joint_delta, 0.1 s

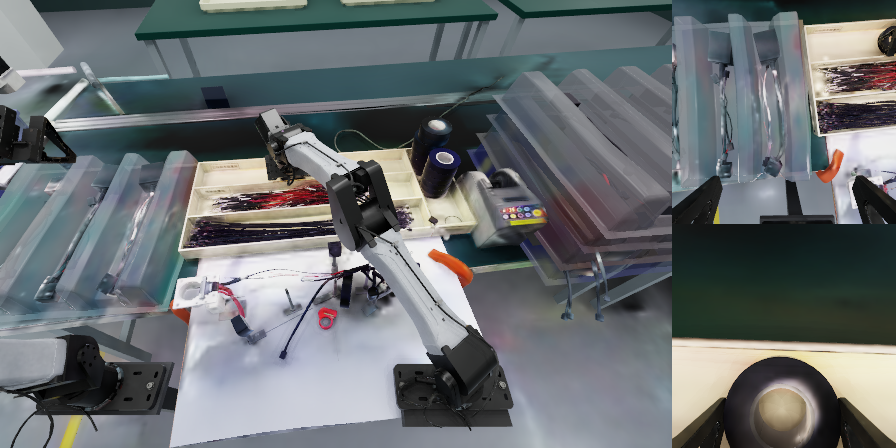R joints 35 161 149 -47 15 23, 553 24 32, 55 8 -83, 13 -99 0, 80. L joints 14 77 98 -84 7 11, 275 355 326, 46 -2 -89, 0 -100 3, 95. Camera -72 -104 626, 59 0 -81, 0 -100 0

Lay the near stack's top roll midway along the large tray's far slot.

R501502506491512508489
